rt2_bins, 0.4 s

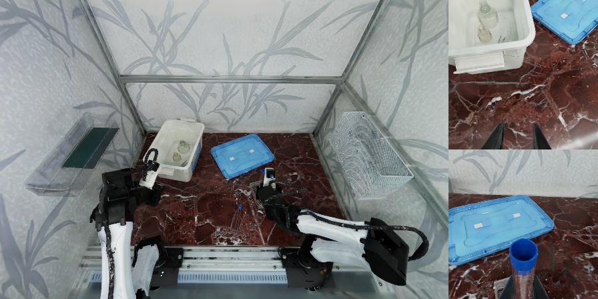R 280 -150 167, 95 -1 -32, 0 -100 4, 14. L 196 283 252, 67 -24 -71, -34 -94 -1, 26. Camera -144 33 884, 64 0 -77, 0 -100 0

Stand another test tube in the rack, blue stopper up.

0 128 128 123 128 127 128 225 128 128 128 128 128 128 184
